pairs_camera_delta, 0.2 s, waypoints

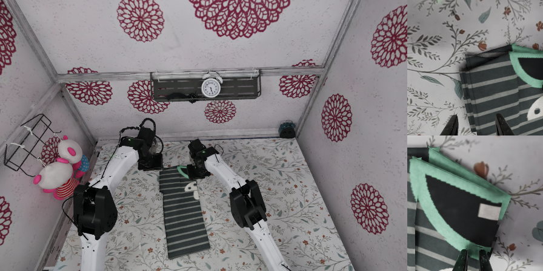R -48 201 1008, -31 52 80, 92 -5 39, 13. L -211 147 955, 18 45 87, 98 -14 -13, 39. Camera 887, -2 -69 -72

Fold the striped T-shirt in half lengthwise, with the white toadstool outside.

R: position x=+0 y=+15 z=-14 rotation rx=-0.8 ry=+0.5 rz=-0.7 grip=-1 | L: position x=+10 y=+1 z=+6 rotation rx=+3.4 ry=+5.5 rz=+9.0 grip=+1
